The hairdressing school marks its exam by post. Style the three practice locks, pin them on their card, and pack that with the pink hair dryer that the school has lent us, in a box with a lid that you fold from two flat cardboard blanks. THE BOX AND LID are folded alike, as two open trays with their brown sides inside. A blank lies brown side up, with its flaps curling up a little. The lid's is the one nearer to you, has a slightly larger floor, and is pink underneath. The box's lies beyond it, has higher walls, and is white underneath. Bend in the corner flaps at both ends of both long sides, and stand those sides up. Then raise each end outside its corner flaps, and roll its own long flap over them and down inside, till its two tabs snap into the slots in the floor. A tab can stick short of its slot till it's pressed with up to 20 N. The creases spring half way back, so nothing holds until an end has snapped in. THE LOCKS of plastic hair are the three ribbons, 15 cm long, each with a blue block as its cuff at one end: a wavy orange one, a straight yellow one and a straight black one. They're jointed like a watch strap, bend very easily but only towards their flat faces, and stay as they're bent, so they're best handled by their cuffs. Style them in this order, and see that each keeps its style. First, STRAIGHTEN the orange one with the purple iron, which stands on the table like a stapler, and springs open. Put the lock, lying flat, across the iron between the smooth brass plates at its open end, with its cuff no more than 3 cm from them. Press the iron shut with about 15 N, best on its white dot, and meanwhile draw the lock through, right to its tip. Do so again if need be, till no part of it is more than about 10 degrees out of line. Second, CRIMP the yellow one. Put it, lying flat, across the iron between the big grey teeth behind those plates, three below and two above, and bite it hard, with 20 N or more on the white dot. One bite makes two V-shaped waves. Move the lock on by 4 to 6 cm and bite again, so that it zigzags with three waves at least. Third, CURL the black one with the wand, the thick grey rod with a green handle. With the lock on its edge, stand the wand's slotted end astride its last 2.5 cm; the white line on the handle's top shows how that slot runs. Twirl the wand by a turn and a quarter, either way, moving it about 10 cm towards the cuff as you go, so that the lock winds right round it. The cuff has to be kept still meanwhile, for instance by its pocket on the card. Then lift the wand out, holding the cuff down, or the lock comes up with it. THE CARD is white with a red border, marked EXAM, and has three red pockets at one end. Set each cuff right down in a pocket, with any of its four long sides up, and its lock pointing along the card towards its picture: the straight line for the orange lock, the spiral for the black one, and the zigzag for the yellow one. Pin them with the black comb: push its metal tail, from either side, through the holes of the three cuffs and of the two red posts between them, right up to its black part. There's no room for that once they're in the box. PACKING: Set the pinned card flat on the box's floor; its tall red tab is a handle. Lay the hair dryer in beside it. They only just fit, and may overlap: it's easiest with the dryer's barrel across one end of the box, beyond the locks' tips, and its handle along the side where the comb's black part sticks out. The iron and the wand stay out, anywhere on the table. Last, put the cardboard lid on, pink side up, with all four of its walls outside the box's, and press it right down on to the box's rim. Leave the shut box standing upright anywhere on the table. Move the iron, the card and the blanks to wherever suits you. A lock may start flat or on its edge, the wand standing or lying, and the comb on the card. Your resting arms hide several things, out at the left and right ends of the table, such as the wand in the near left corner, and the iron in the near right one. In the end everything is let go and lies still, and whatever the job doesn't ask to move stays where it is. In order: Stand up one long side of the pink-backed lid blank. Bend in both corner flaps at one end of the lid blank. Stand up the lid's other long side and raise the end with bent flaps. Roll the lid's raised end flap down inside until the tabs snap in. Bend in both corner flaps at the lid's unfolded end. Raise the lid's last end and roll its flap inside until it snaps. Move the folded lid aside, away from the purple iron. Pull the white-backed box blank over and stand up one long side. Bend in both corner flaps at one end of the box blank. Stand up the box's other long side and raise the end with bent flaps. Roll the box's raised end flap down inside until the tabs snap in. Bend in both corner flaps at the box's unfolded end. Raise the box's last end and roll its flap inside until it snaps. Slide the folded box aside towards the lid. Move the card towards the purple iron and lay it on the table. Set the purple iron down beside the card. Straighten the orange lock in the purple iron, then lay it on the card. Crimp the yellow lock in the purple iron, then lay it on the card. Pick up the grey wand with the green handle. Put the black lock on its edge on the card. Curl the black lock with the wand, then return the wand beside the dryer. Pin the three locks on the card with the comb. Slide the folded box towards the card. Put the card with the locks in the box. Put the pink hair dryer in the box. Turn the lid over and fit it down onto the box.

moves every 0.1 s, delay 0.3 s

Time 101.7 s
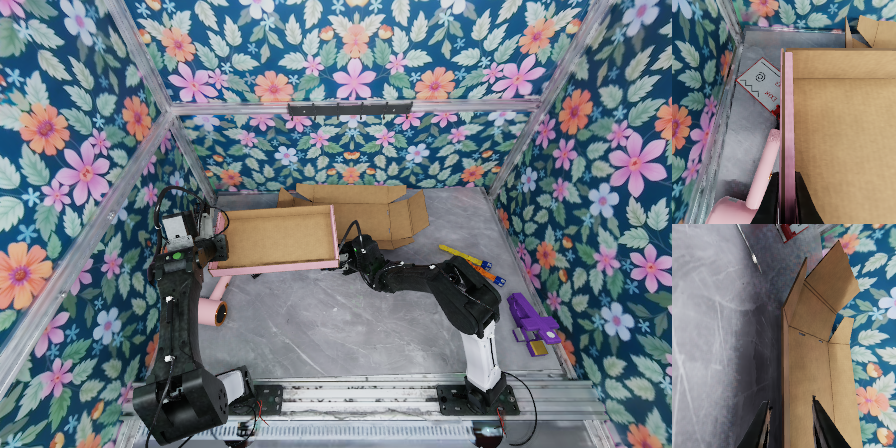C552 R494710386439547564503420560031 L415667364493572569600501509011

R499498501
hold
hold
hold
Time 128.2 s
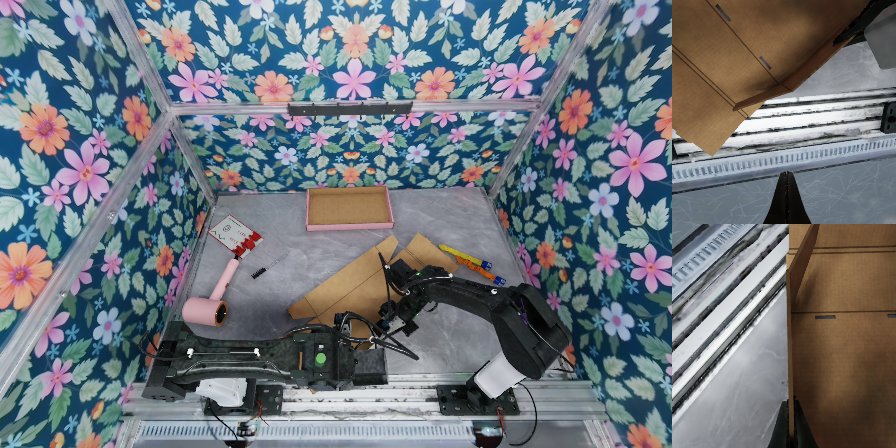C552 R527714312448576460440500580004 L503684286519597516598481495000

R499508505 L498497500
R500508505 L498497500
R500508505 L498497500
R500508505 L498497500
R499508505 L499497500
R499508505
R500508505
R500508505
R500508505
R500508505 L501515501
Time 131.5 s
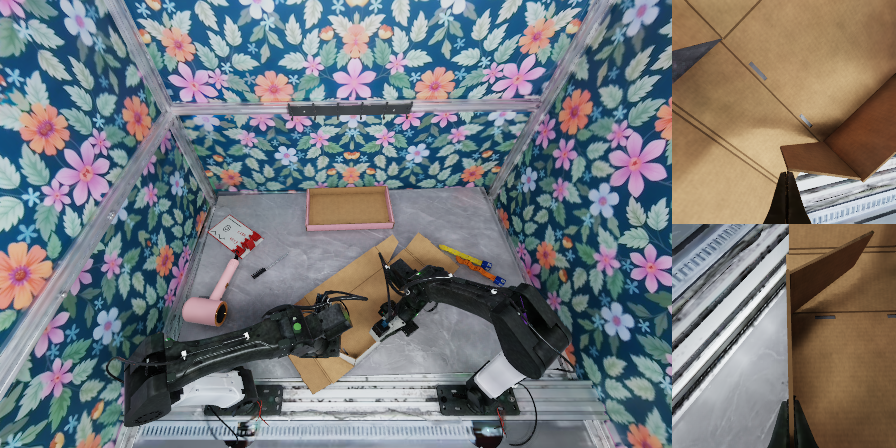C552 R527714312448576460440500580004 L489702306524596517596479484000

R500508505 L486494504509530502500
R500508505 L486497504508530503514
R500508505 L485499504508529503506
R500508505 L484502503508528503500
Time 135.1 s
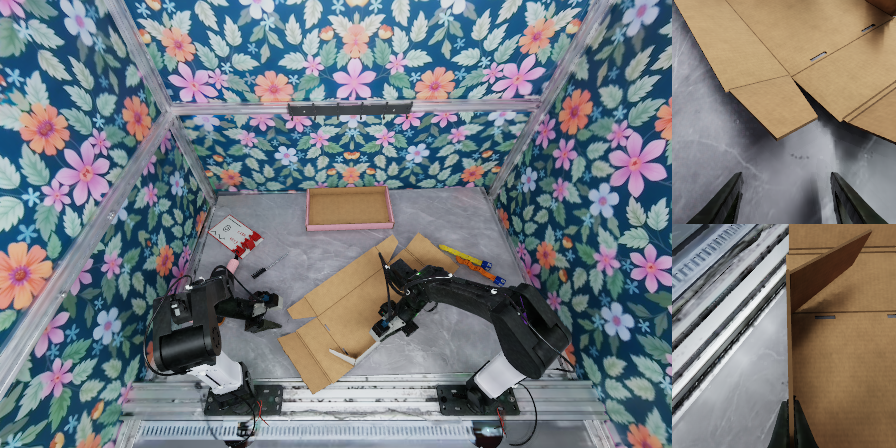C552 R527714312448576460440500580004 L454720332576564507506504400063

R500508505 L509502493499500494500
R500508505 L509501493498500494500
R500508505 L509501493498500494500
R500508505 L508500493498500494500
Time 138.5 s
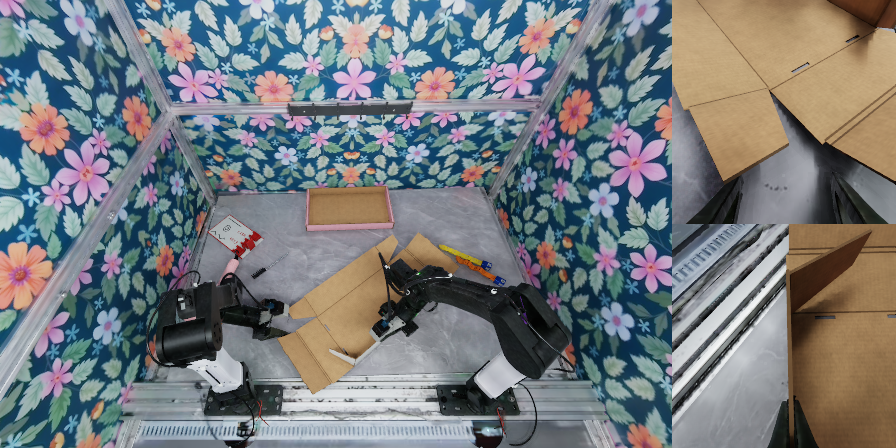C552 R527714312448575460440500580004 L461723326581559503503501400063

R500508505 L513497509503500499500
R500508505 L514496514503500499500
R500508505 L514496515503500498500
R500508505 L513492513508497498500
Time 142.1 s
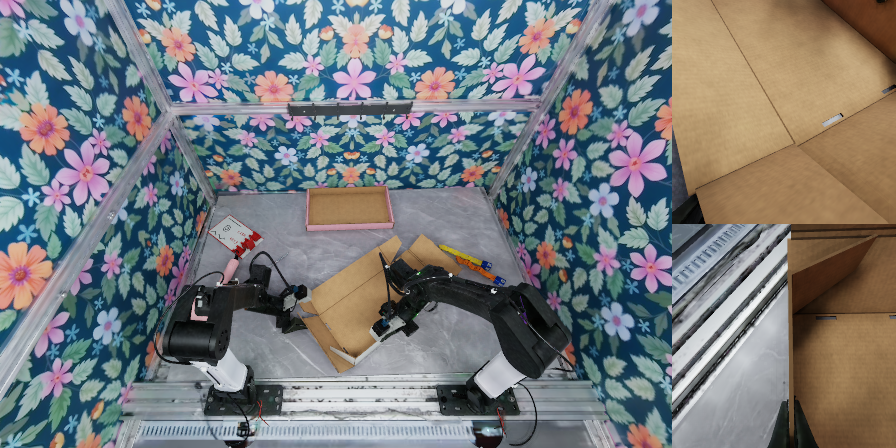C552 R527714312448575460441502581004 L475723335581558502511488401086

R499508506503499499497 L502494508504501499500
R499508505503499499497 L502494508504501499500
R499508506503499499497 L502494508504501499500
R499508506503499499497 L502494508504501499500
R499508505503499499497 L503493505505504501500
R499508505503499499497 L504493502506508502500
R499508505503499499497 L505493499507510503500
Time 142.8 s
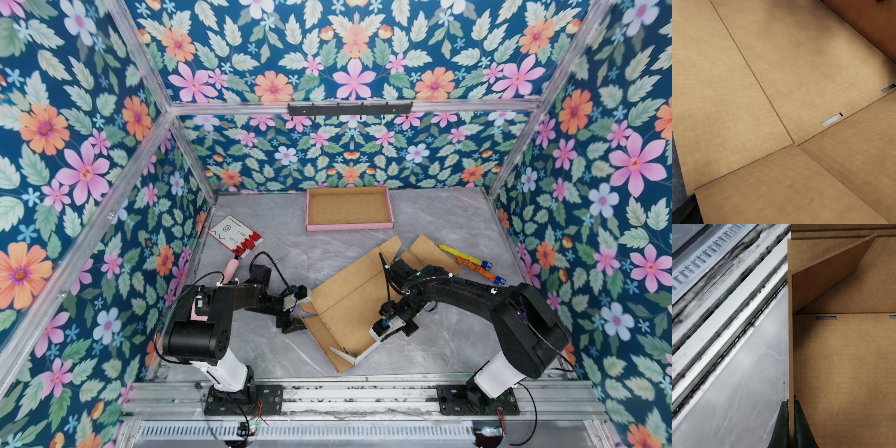C552 R527714312448575460441502581004 L475723335581558502511488401086

R499508506504499499497 L504493497507510504500
R499508506504498499497 L503494495507509506500
R499508505504498499497 L502493495507509507500
R499508505504498499497 L501491495507508508500
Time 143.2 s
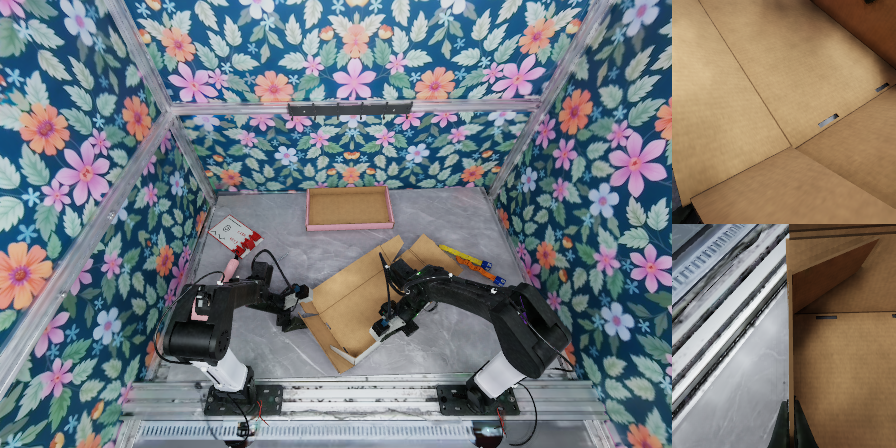C552 R527714312448575460441502581004 L477721335580559497502492400086

R499508506504498499497 L501490495507507508500
R499508506504498499497 L501490495507506508500
R499508506504498499497 L501491495506505508500
R499508506504498499497 L501492495505504509500
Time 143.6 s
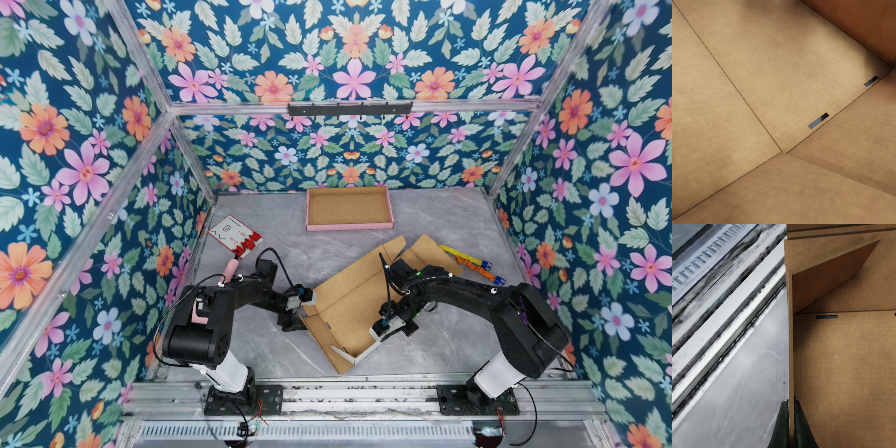C552 R527714312448575460441502581004 L478719333577564494495496400086

R499508506504498499497 L502492496504503509500
R499508506504499499497 L503493497504502509500
R499508506504498499497 L503493498503501510500
R499508506504498499497 L504494498503500510495
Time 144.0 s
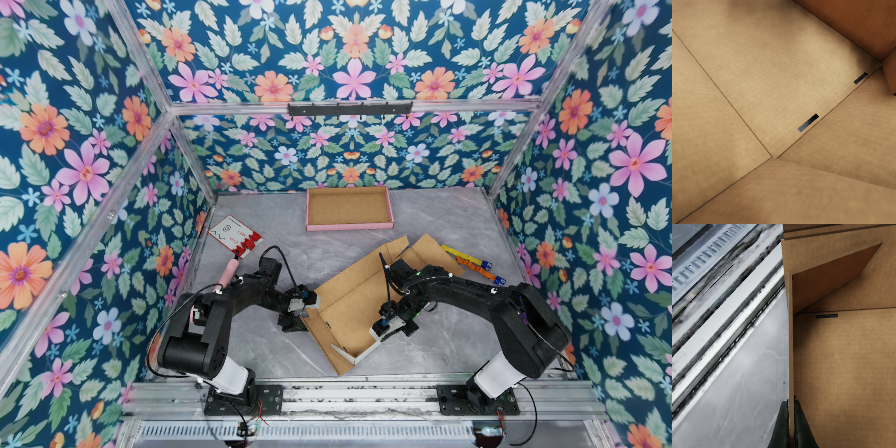C552 R527714312448575460441502581004 L479717331573568492490499401086

R499508506504498499497 L504493499503500510495
R499508506504498499497 L502495501502499508500
R499508506504499499497 L502495501502499508495
R499508506504499499497 L502496501501499508495
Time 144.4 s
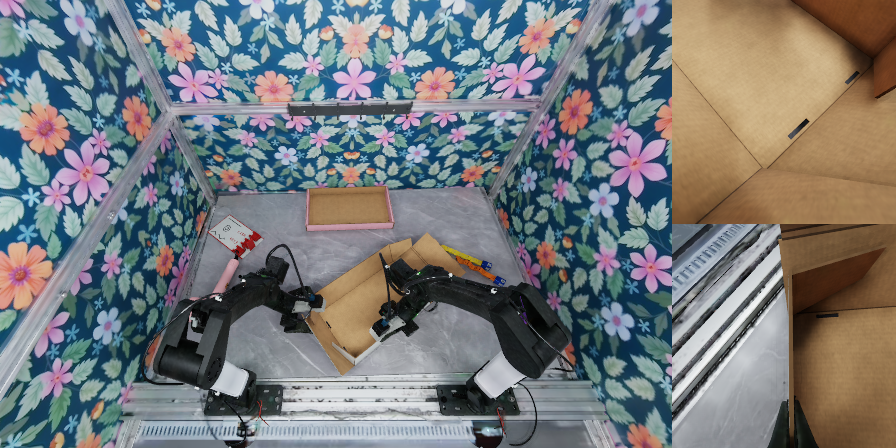C552 R527714312448575460441502581004 L481716329567574490486500401082

R499508506504498499497 L501496501501499507500
R499508506504498499497 L501496501501499507500
R499508506504498499497 L503496500501500506500
R499508506504499499497 L503497501502500505495
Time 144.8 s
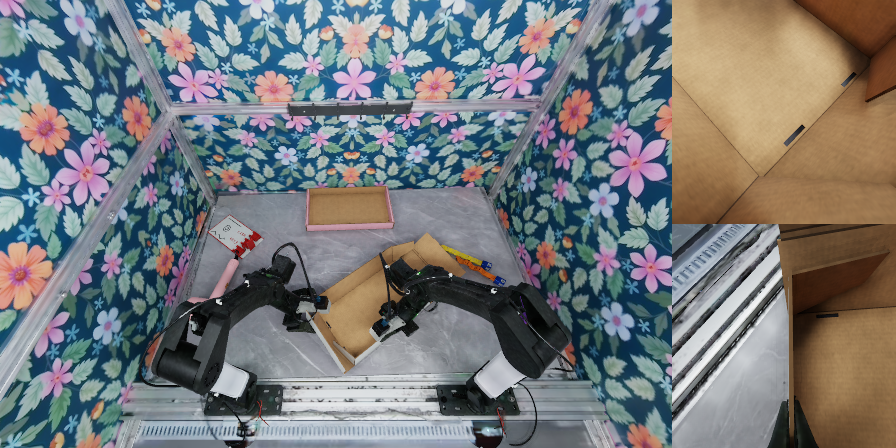C552 R527714312448575460441502581004 L482715328562578489484498401078

R499508506504499499497 L503497501501500504495
R499508506504499499497 L502498500
R499508506504499499497 L502498499
R499508506504499499497 L502498499
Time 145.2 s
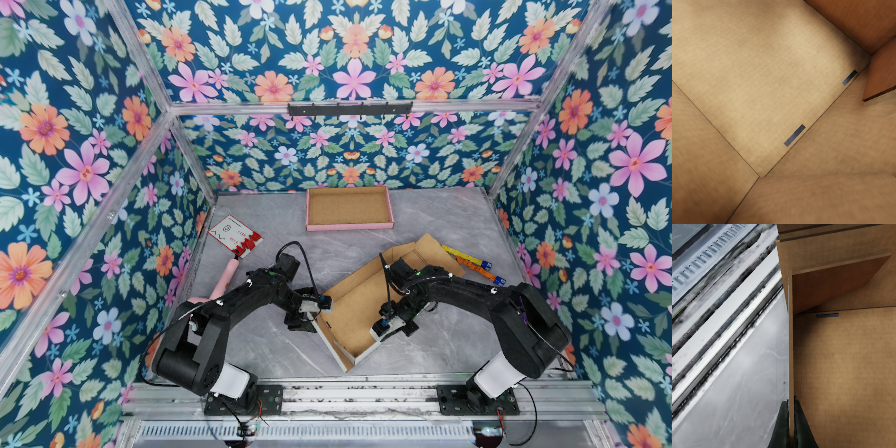C552 R527714312448575460441502581004 L483715329558581489484498401074

R499508506504499499497 L502498499
R499508505503499499497 L502498499
R499508505503499499497 L502498500
R499508505503499499497 L502498499
R499508505503499499497 L502498500
R499508505503499499497 L502498500
R499508505503499499497 L502498499
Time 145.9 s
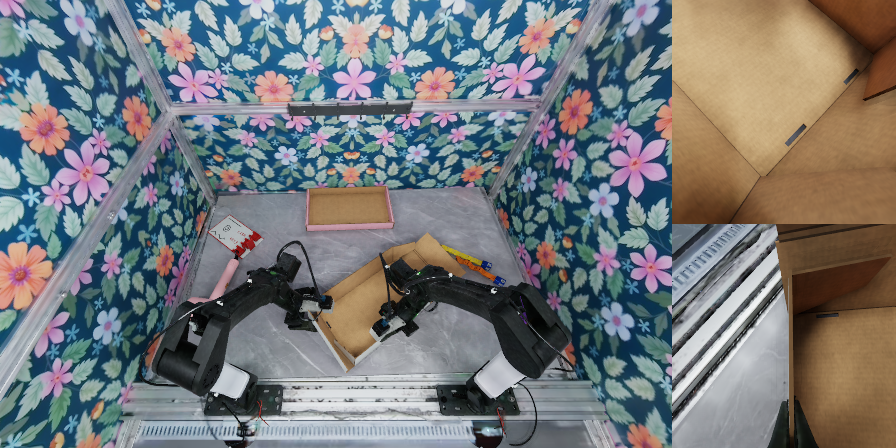C552 R527714312448575460441502581004 L483715329557581489484498401074

R499508505503499499497 L502498499
R499508505503499499497 L502498499
R499508505503499499497 L502498500
R499508505503499499497 L502498499
R499508505503499499497 L502498500
R499508505503499499497 L502498500
R499508505503499499497 L502498499
R499508505503499499497 L502498499
R499508505503499499497 L502498499
R499508505503499499497 L503497500497500501500
R499508505503499499497 L503495501492500503500
R499508505503499499497 L504494501488500504500
R499508505503499499497 L504495501486500504500
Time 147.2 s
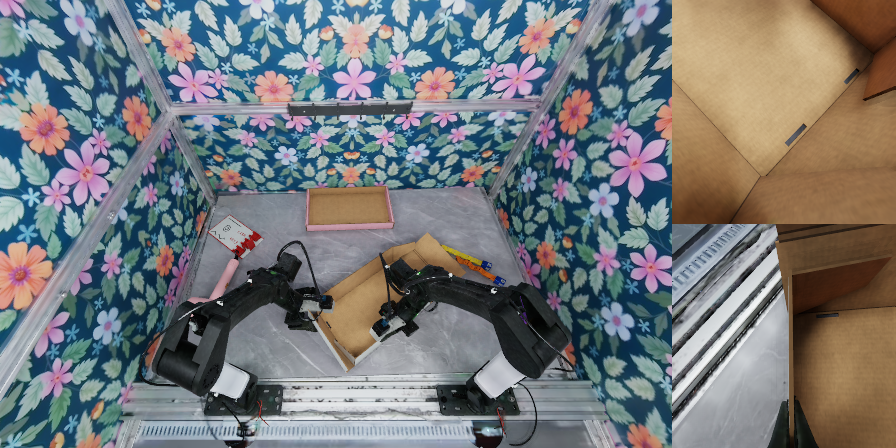C552 R527714312448575460441502581004 L483715329557582489484497401074

R499508505503499499497 L503495499485499504500
R499508505503499499497 L502494499484498503500
R499508505503499499497 L502493498484496503500
R499508505503499499497 L502493498485495502500
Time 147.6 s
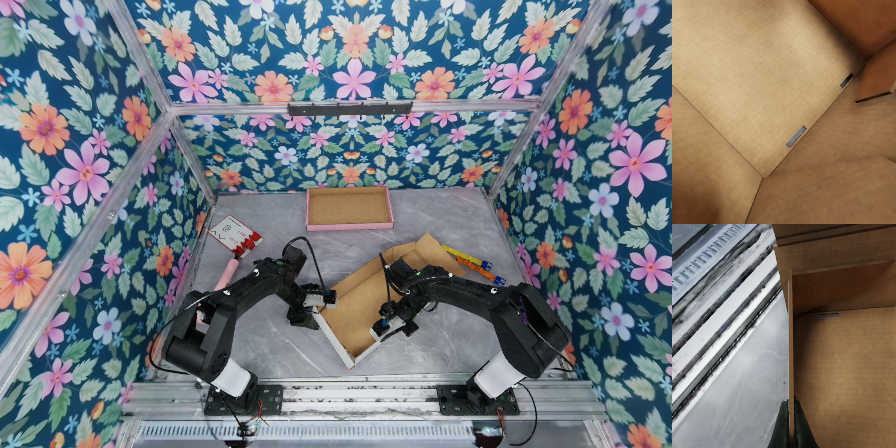C552 R527714312448575460441502581004 L484713330551583478485483403074

R499508505503499499497 L501493497485493502500
R499508505503499499497 L501493497484491501500
R499508505503499499497 L501494496484490501500
R499508505503499499497 L500493496483489501500
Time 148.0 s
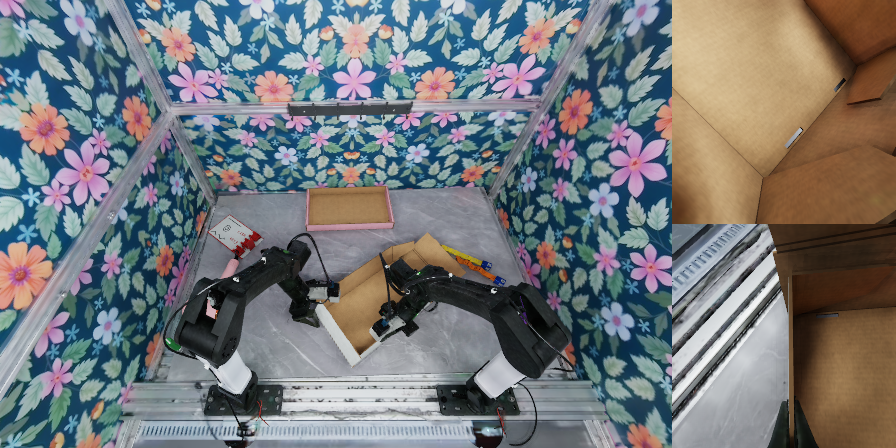C552 R527714312448575460441502581004 L484712330548582469488472405074

R499508505503499499497 L500493496482488501500
R499508505503499499497 L500493496481487501500
R499508505503499499497 L499493496481487502500
R499508505503499499497 L499493496481487502500
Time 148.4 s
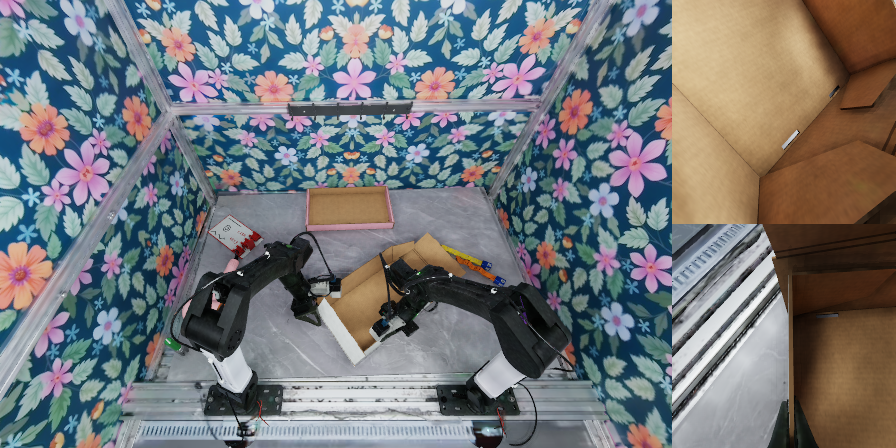C552 R527714312448575460441502581004 L485711330547581465495463407074

R499508505503499499497 L499493496482487502500
R499508505503499499497 L499493496482487502500
R499508505503499499497 L500492497482485501500
R499508505503499499497 L501492498481484501500
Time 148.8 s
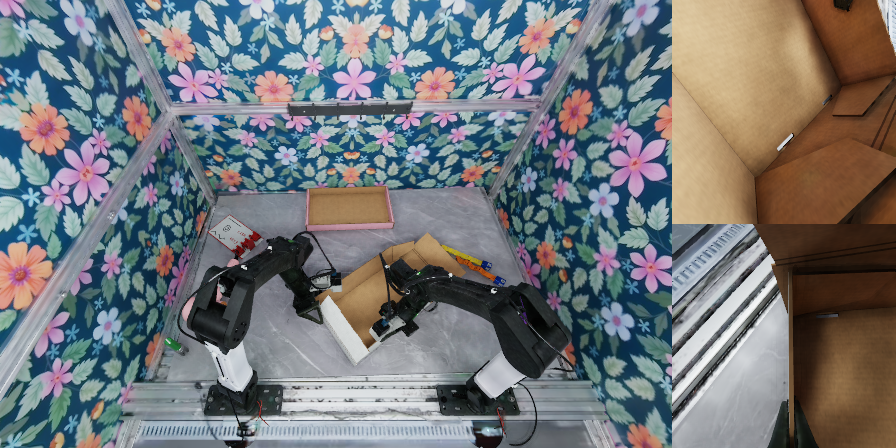C552 R527714312448575460441502581004 L486709330549577459505451413074

R499508505503499499497 L502492499481483501505
R499508505503499499497 L503491500482483501505
R499508505503499499497 L505491502483482500500
R499508505503499499497 L507491504484482499500
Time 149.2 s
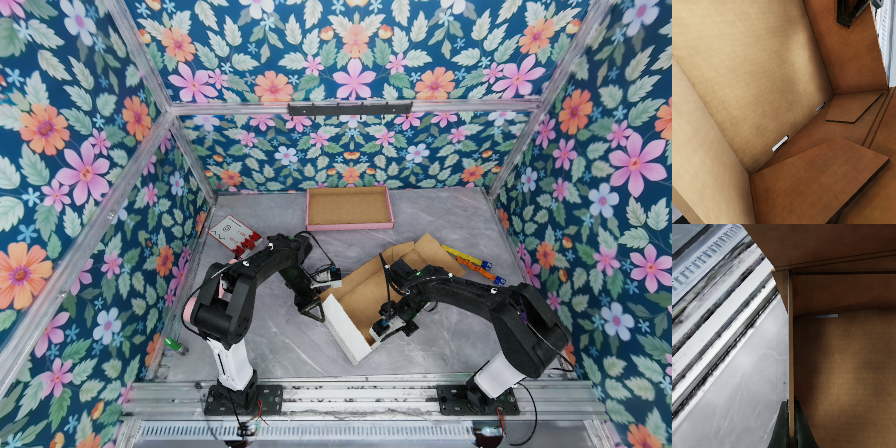C552 R527714312448575460441502581004 L486708330551574456514443419075

R499508505503499499497 L507492505487484498500
R499508505503499499497 L508492506489487496500
R499508505503499499497 L508492507492489495500
R499508505503499499497 L509493507493491494500
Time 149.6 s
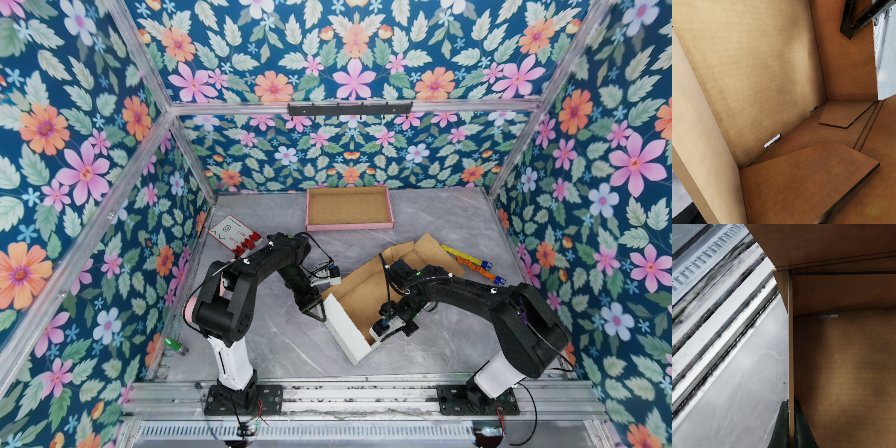C552 R527714312448575460441502581004 L486708329551572454525436428079

R499508505503499499497 L509493507494491494500
R499508505503499499497 L508493507494491494500
R499508505503499499497 L509493507494491494500
R499508505503499499497 L509493507494491494500
R499508505503499499497 L509493507494491494500
R499508505503499499497 L509493507494491494500
R499508505503499499497 L509493507494491494500
R499508505503499499497 L509493507495492494500
R499508505503498499497 L509493507497494493500
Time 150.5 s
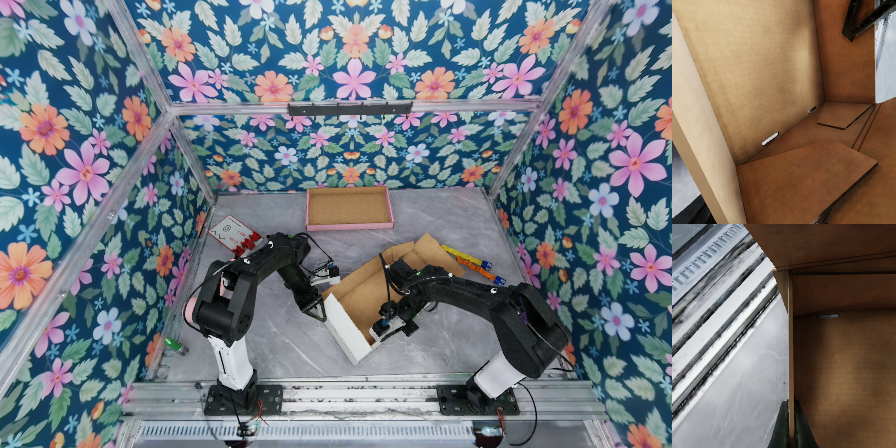C552 R527714312448575460441502581004 L485708329552572453527434430079

R499508504503498499497 L509493506499496494500
R499508504503498499497 L509494506500497494500
R499508504504498499497 L509493506500497494500
R499508504504498499497 L508495505504500493500
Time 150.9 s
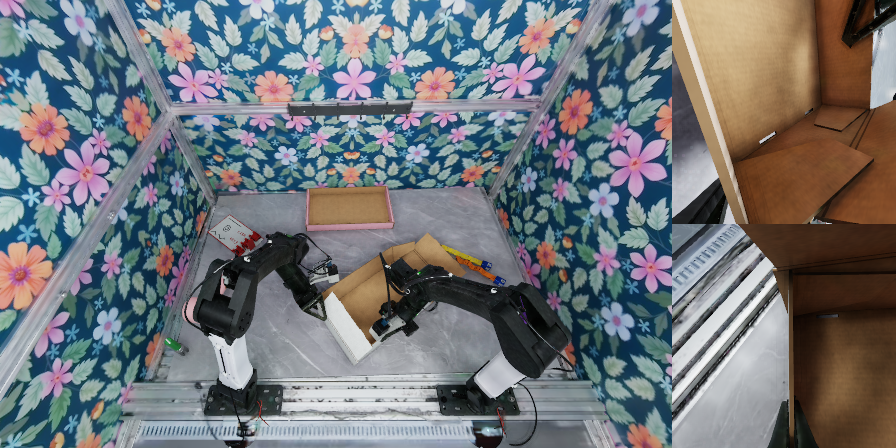C552 R527714312448575460441502581004 L485708330553570452530432433079

R499508504504498499497 L507496505507503492500
R499508504503498499497 L506498505511506491500
R499508504503498499497 L506499504514509491500
R499508504503498499497 L505500503517512490500
R499508504504498499497 L503502502520514490500
R499508504504498499497 L502503501521516491500
R499508504504498499497 L500505500522517493500
R499508504504498499497 L498507498521518495500
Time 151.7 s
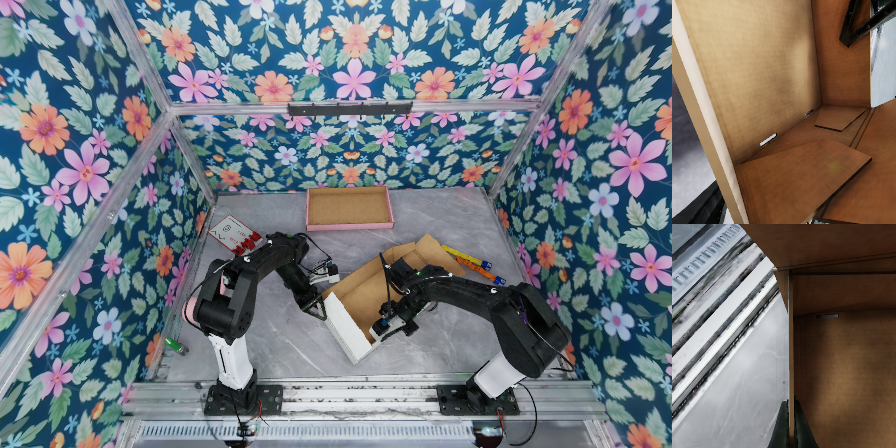C552 R527714312448575460441502581004 L486707330555570455523435427079

R499508504504498499497 L497508497522518496500
R499508504504498499497 L495509495521519498500
R499508504504498499497 L494510494521519499500
R499508504504498499497 L493510494521520499500
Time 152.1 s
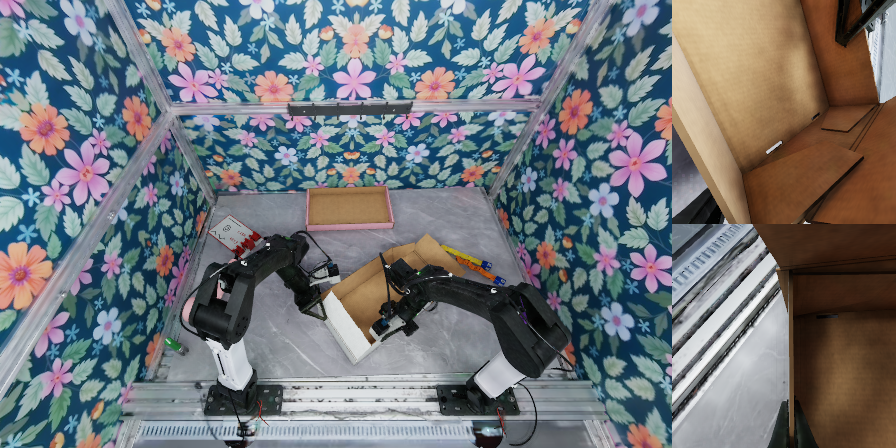C552 R527714312448575460441503581004 L487708332557572460513444418079

R499508504504498499497 L492511493521520500500
R499508504504498499497 L491510493521519500500
R499508504504498499497 L491510493520519500500
R499508504504498499497 L488512494522516497500
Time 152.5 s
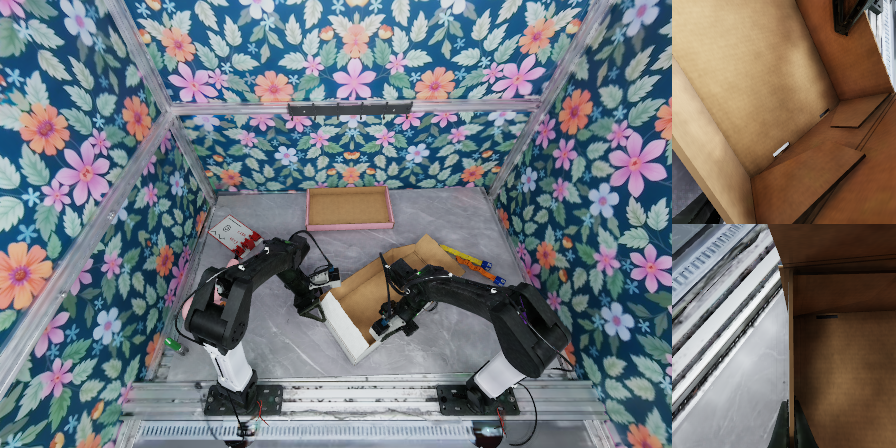C552 R527714312448575460441503581004 L487709332556575465502457410079

R499508504504498499497 L486513496524514494500
R499508504504498499497 L482515498526510491505
R499508504504498499497 L480515500525506489505
R500508505504498499497 L485512500519505492500
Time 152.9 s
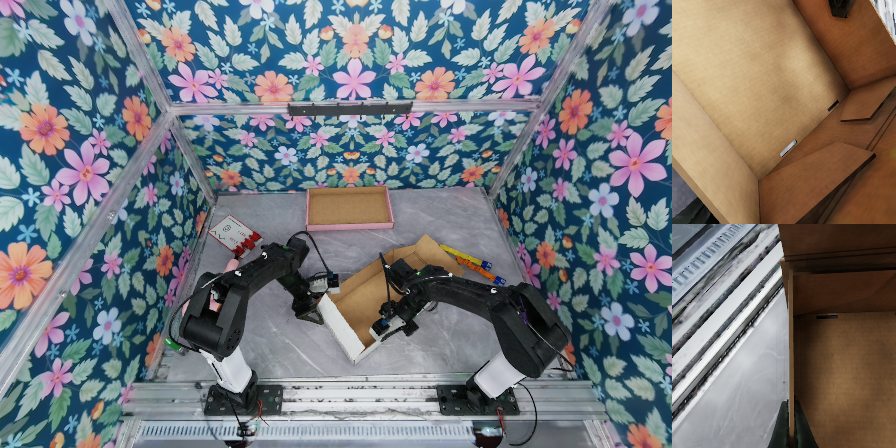C552 R527714312448575460441503581004 L486711331557577472493470405079

R500508505503498499497 L487511502518504493505
R500508505503498499497 L488509504517504494505
R500508505504498499497 L486511503517503494500
R499508506504498499497 L488511501514503498500
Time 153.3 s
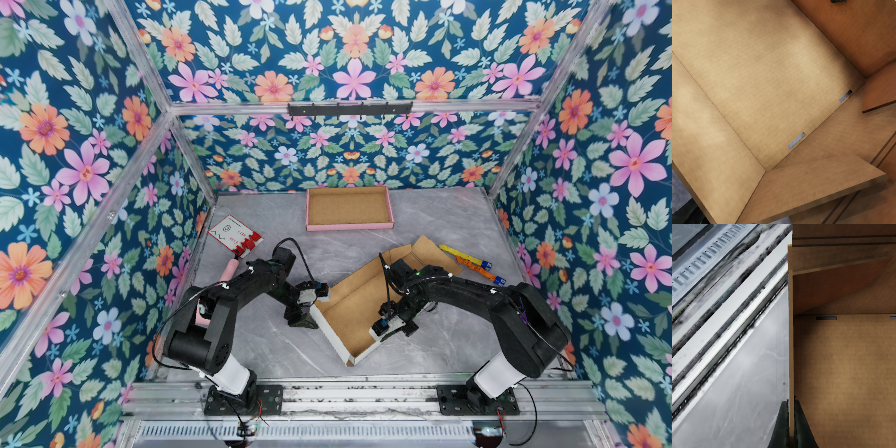C552 R527714312448575460441502581004 L483714331568571484491486401087

R500508506504498499497 L488512502511503500500
R500508506504498499497 L488513503509502501500
R500508506504498499497 L487515504508501501500
R500508506504498499497 L487517503506500501500
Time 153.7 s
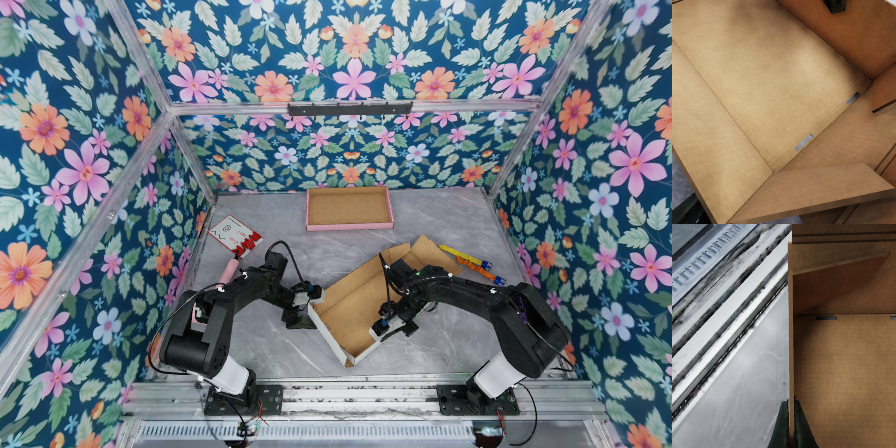C552 R527714312448575460441502581004 L482714332574566488491492401088

R499508506504498499497 L488516500505501502500
R499508506504498499497 L490514498505502504500
R500508506504498499497 L491513496505503505500
R500508506504499499497 L491513496505503506500
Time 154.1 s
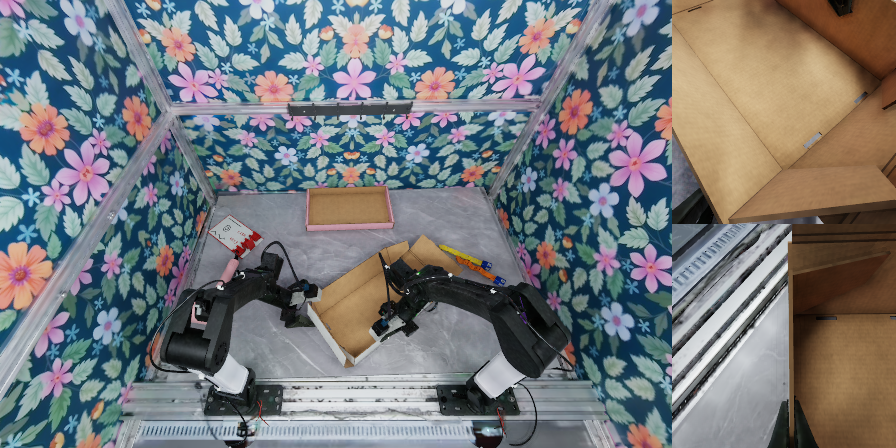C552 R527714312448575460441502581004 L481715334578562492493495400088

R500508506504498499497 L491513496505503506500
R500508506504498499497 L491513496505503506500
R500508506504498499497 L491513496505503506500
R500508506504498499497 L491513496505503506500
R500508506504498499497 L491513496505503506500
R499508506504498499497 L491513496505503506500
R500508506504498499497 L491512495504502506500
R499508506504498499497 L492510496502502506500
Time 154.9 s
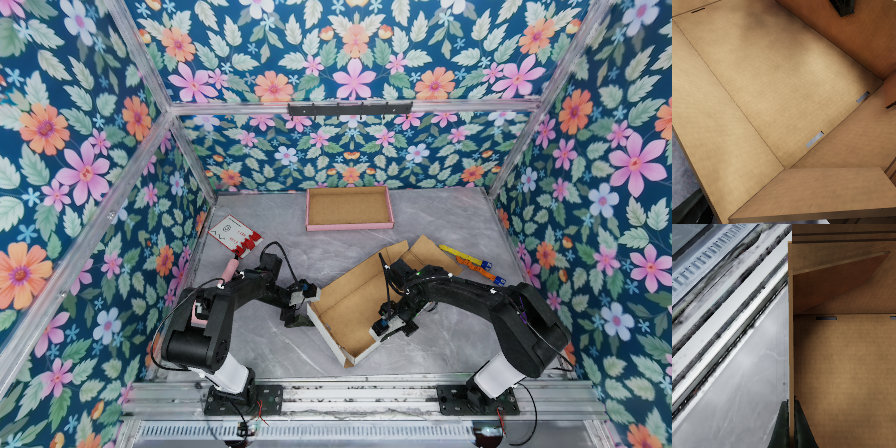C552 R527714312448575460441502581004 L480715335578562492492497400088

R499508506504498499497 L494508496501501505500
R500508506504499499497 L495506496500501504500
R500508506504499499497 L495506496499500504500
R500508506504499499497 L495506496499500504500
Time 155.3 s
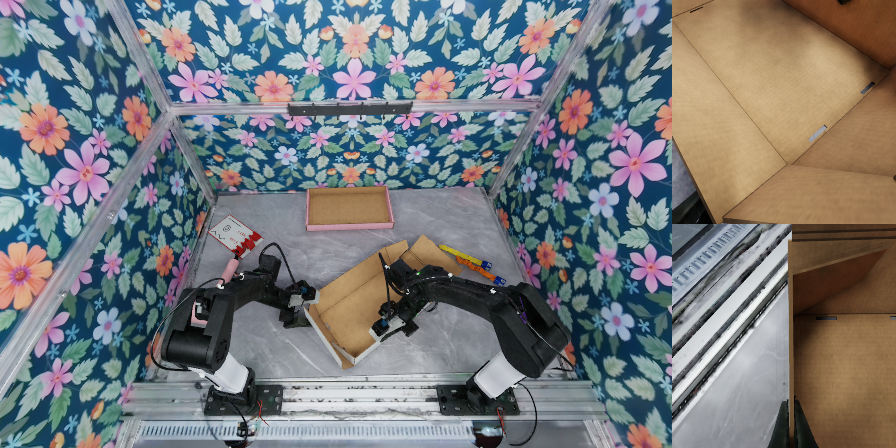C552 R527714312448575460441502581004 L480717335577563494491501400088

R500508505504498499497 L495506496499500504500
R500508505503498499497 L496506496499500504500
R500508505503499499497 L496506496499500504500
R500508505504499499497 L495506496498500504500
R500508506504499499497 L496505496498500504500
R500508505504499499497 L496505496498500504500
R500508505503499499497 L496505496498500504500
R500508505503499499497 L497503494499501506500
R500508505503498499497 L499501492499502508500
R500508505503499499497 L501499491500503509500
R500508505504499499497 L503495491501504509500
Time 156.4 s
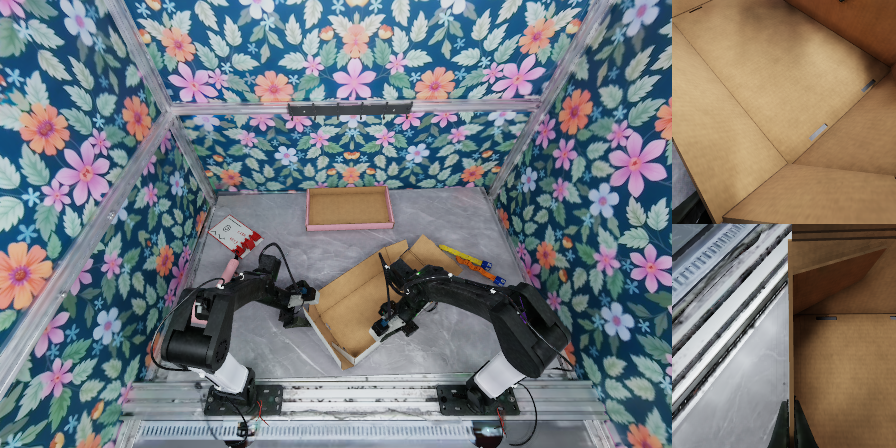C552 R527714312448575460441502581004 L479717335576564494491501400088

R500508505504498499497 L505492491501503509500
R500508505503498499497 L506491491500503509500
R500508505503499499497 L508491490499502509494
R500508505504499499497 L508492491499502509494
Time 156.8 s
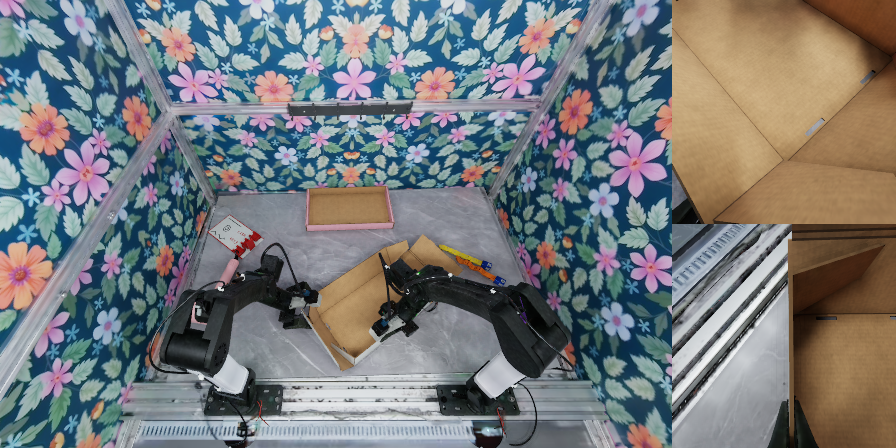C552 R527714312448575460441502581004 L480717333571570493487503401088

R500508506504498499497 L506493492499501507500
R500508505504499499497 L507494491498501507494
R500508505504499499497 L508493491498502507494
R500508505504499499497 L508493493498502506500
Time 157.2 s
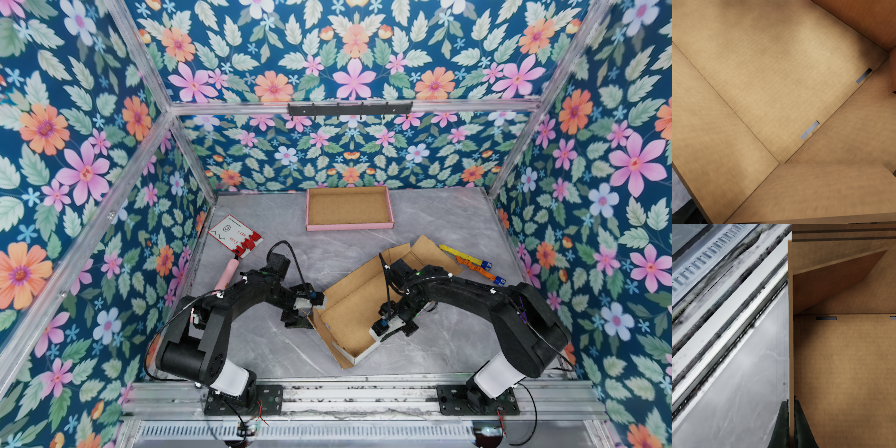C552 R527714312448575460441502581004 L481716332565575493485503401083

R500508506504499499497 L508494492499503506500
R500508506504499499497 L508495492498503506500
R499508506504499499497 L507495492498503505495
R499508506504499499497 L506496492498502504495
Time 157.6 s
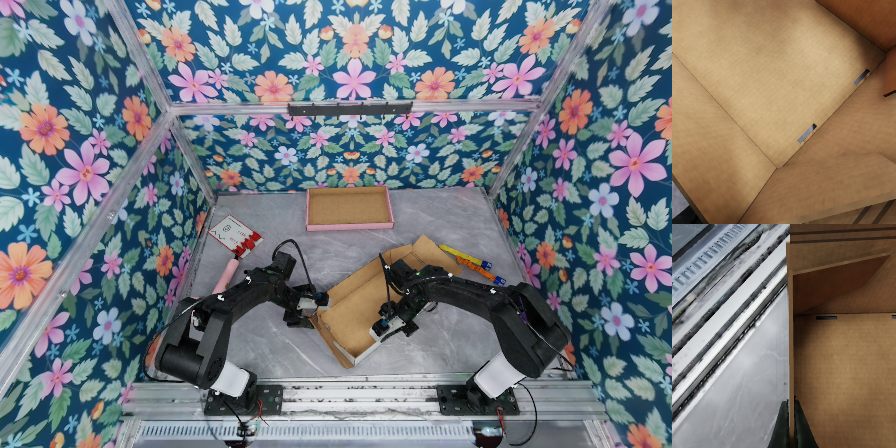C552 R527714312448575459440502580004 L483715331561579491484501401078

R499508506504499499497 L504498493499502503500
R499508506504499499497 L504498493499502502500
R499508506504499499497 L504498494499502502500
R499508506504499499497 L504498493499502502500
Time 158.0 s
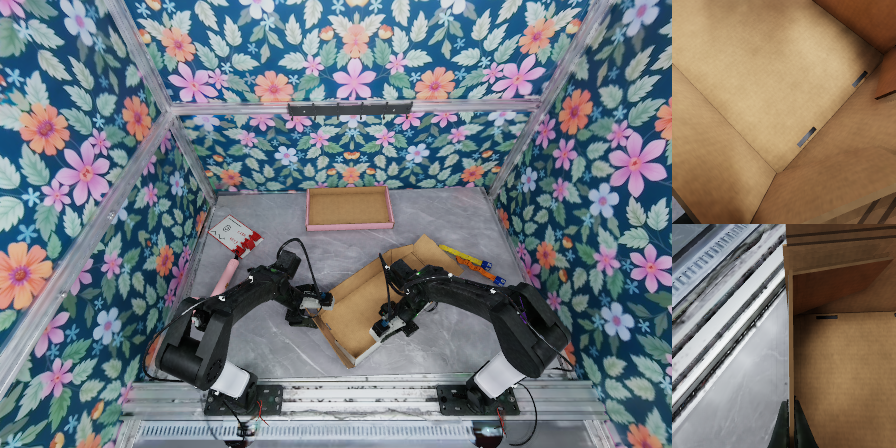C552 R527714312448575459440502580004 L483715331559580490483500401074

R499508507504499499497 L504498494
R499508506504499499497 L504498493
R499508507504499499497 L504498493
R499508507504499499497 L504498494
R499508507504499499497 L504498493
R499508506504499499497 L504498493
R499508507504499499497 L504498494
R499508506504499499497 L504498493
R499508507504499499497 L504498494
R499508507504499499497 L504498494
R499508507504499499497 L504498493
R499508507504499499497 L504498494
R499508506504499499497 L504498494
R499508507504499499497 L504498493499503501500
R499508507504499499497 L504498491498503501500
R499508507504499499497 L504498491497504501500
R499508507504499499497 L504498490497504501500
R499508507504499499497 L504498489496505500500
R499508507504499499497 L504498488496505500500
R499508506504499499497 L504497488491506502500
R499508507504499499497 L503495488487506503500
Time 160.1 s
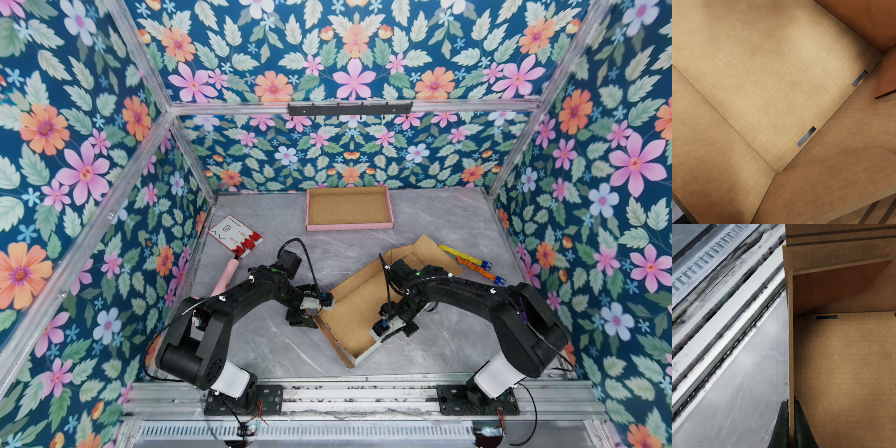C552 R527714312448575459440502580004 L483715331558581489483500402074

R499508507504499499497 L503493488483506504500
R499508507504499499497 L502491489482505504500
R499508507504499499497 L502489488482504503500
R499508507504499499497 L502488488481503503500
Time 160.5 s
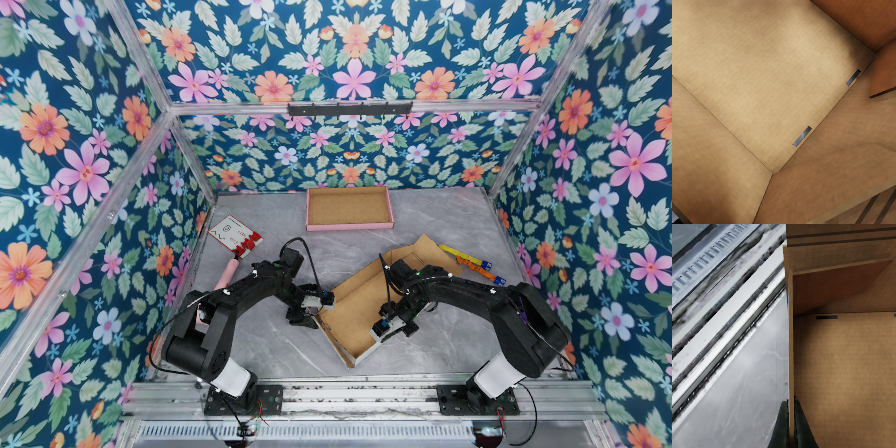C552 R527714312448575459440502580004 L484715331555581481480491403074

R499508507504499499497 L502488487481501502505
R499508507504499499497 L502487487480500502505
R499508506504499499497 L502486487480498502500
R499508507504499499497 L503485488480496502500
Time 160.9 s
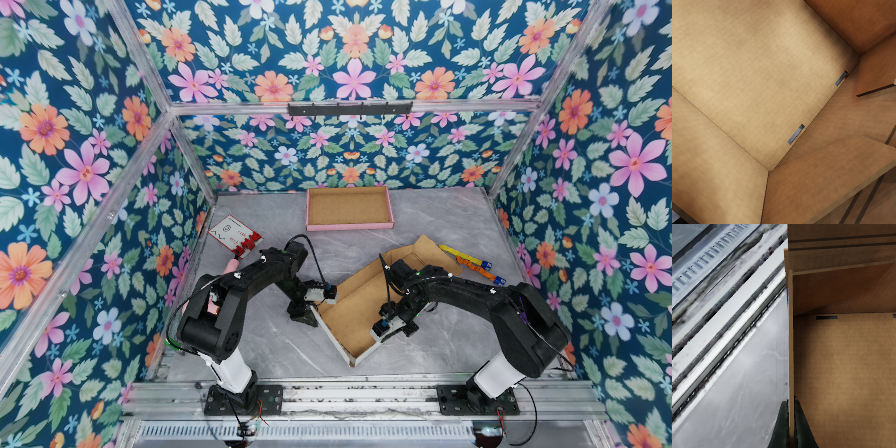C552 R527714312448575459440502580004 L483714331550581468479475405075

R499508507504499499497 L503485488479495503500
R499508507504499499497 L503484488478494503500
R499508507504499499497 L504484488478493504500
R499508507504499499497 L504484488478492504500
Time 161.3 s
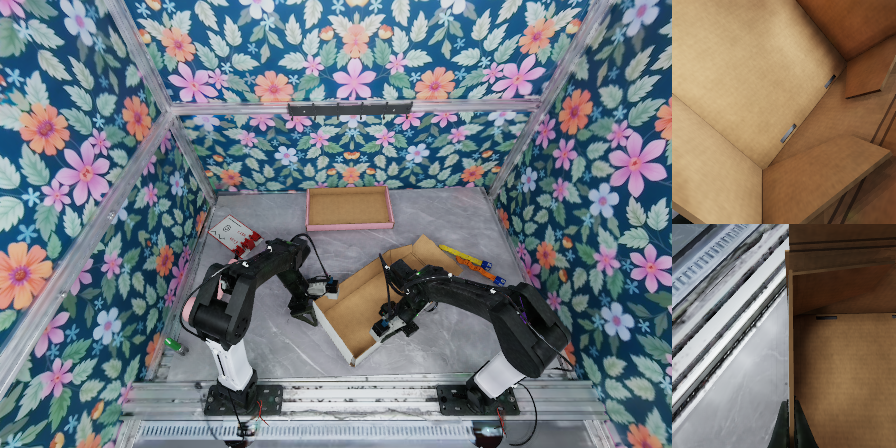C552 R527714312448575459440502580004 L484713331547577457482461410078

R499508507504499499497 L504484488479490504500
R499508507504499499497 L505484489478488504500
R499508507504499499497 L506484489479487505500
R499508506504499499497 L507483490479486506500
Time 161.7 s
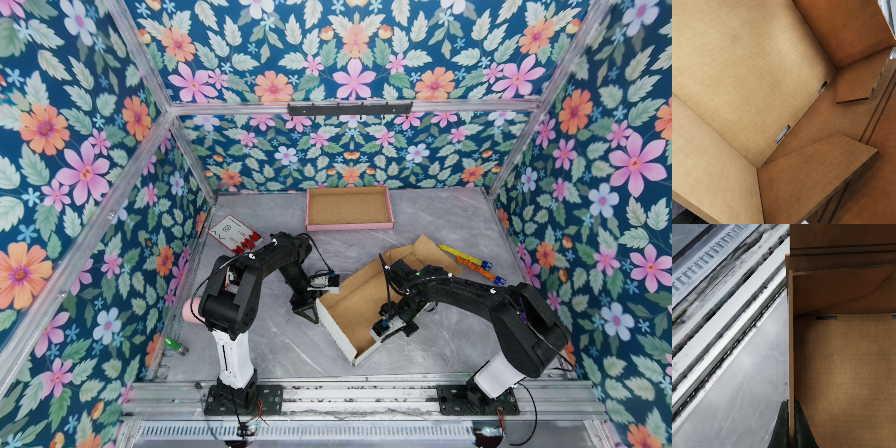C552 R527714312448575459440502580004 L484712331546574451488450414078

R499508506504499499497 L508484491481485505500
R499508507504499499497 L509484492481484505500
R499508507504499499497 L510485493482483504500
R499508507504499499497 L510485494483482504500
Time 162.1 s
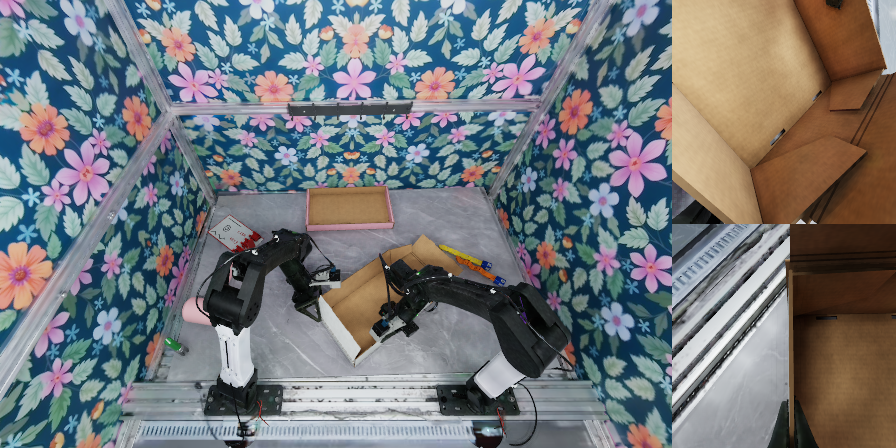C552 R527714312448575459440502580004 L485710332548570447500440420078

R499508507504499499497 L511486495484481503500
R499508507504499499497 L512486496486480503500
R499508507504499499497 L512487497489484500500
R499508507504499499497 L512487498492488498500
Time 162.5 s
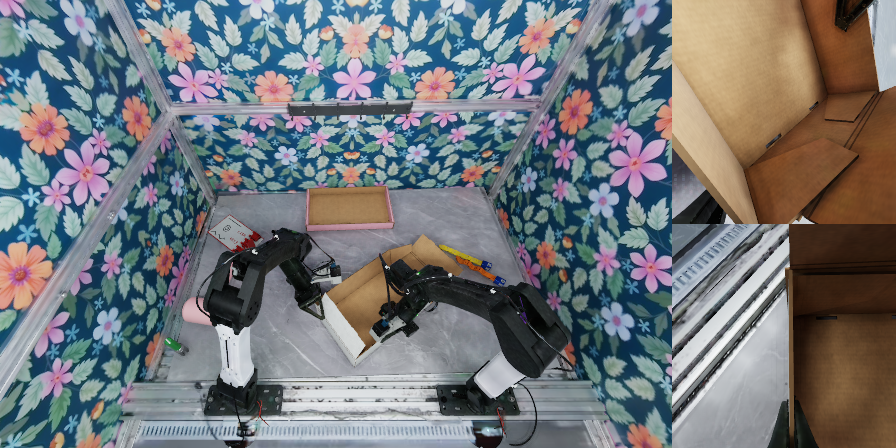C552 R527714312448575459440502580004 L486710332551568447513434426078

R499508507504499499497 L512486498495492496500
R499508507504499499497 L512486498496493495500
R499508507504499499497 L512486498497494495500
R499508507504499499497 L511486498497495495500
